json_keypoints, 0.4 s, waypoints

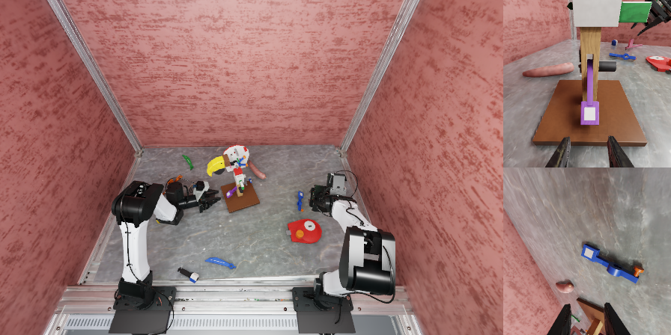R 366 -315 105, 61 19 -77, -79 11 -60, 26. L 397 96 56, 35 -92 -16, -93 -36 -1, 32. Camera -124 -60 889, 64 0 -77, 0 -100 0
{"right": {"points": [292.4, -337.4, 197.3, 384.1, -317.3, 119.1, 348.1, -312.2, 91.5]}, "left": {"points": [354.6, 206.8, 75.2, 372.4, 86.8, 55.8, 421.2, 105.4, 56.1]}}

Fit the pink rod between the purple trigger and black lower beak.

{"right": {"points": [293.6, -387.4, 188.3, 359.6, -371.2, 86.9, 320.4, -353.0, 74.3]}, "left": {"points": [354.6, 206.9, 75.2, 372.9, 87.1, 55.8, 420.7, 105.3, 56.1]}}
